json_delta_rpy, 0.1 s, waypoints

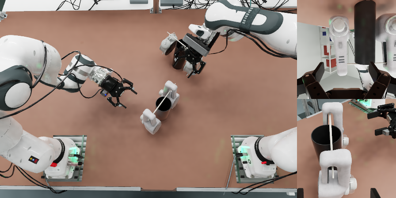R 356 -112 258, -52 51 -68, 69 72 1, 89. L 237 134 178, -57 -79 -22, 81 -59 2, 88. Camera -41 36 1041, 32 1 -95, -1 -100 -2

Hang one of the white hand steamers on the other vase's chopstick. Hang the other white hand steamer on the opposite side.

{"right": {"position": {"x": -2.4, "y": -4.9, "z": 4.5}, "rotation": {"roll": -2.7, "pitch": 1.1, "yaw": 0.2}}, "left": {"position": {"x": -8.2, "y": 10.9, "z": 9.9}, "rotation": {"roll": 1.6, "pitch": 0.6, "yaw": -1.9}, "grip": 1.00}}
